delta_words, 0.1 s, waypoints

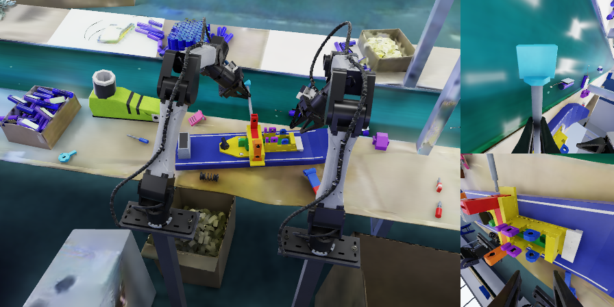R 204 866 885, -56 82 -10, 82 57 5, 38. L 58 917 1094, 70 71 2, 71 -70 5, 10. Camera 970, 0 74 67, 100 0 0

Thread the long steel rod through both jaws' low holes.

R right 0 tipaway 0 open 1 L right 1 up 2 near 3 cw 1 close 10
